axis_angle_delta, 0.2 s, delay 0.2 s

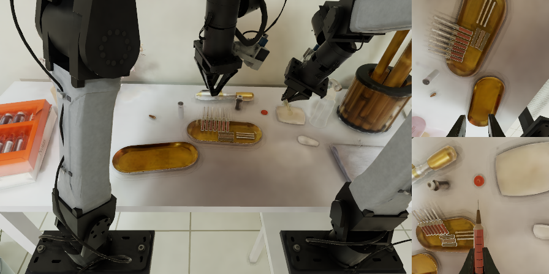R 345 -186 118, 30 27 -91, -28 -89 -36, 9. L 286 12 182, 5 4 -100, -93 -35 -6, 24. Camera -182 46 486, 72 -4 -70, -2 -100 4

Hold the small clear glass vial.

right position: 2.0 -2.3 1.0; rotation: 0.31 0.02 -0.95 8.1; gripper: 0.0
left position: 1.9 -2.7 -5.1; rotation: 0.13 0.09 -0.99 14.8; gripper: 2.4
